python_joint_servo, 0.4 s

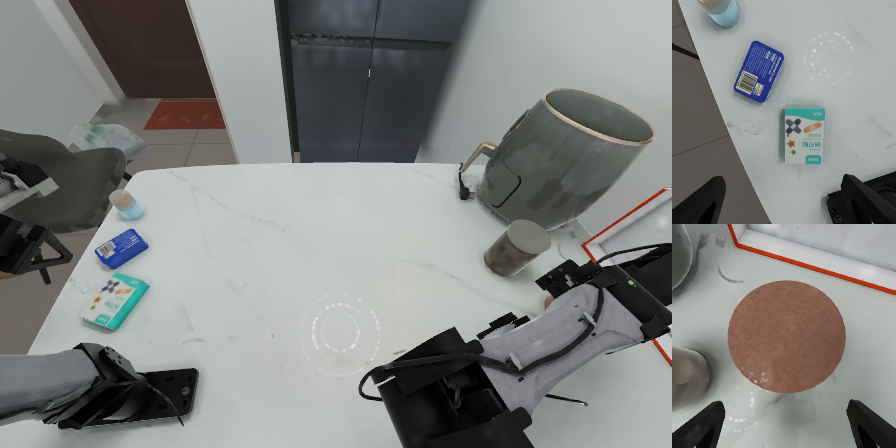R joints -73 26 23 -45 -2 -2, 67 -491 107, 23 -62 -75, -94 -35 0, 91. L joints 42 74 69 -76 16 62, 201 434 180, 28 -11 -95, -35 -94 1, 86. Camera -65 -4 568, 59 -9 -80, -9 -99 4
right.servo_j([-1.275, 0.453, 0.402, -0.782, -0.027, -0.041])
right.gripper.move(0.091)
left.servo_j([0.729, 1.297, 1.201, -1.329, 0.283, 1.078])
left.gripper.move(0.086)

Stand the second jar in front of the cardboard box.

right.servo_j([-1.260, 0.682, 0.321, -0.413, -0.017, -0.030])
right.gripper.move(0.092)
left.gripper.move(0.087)
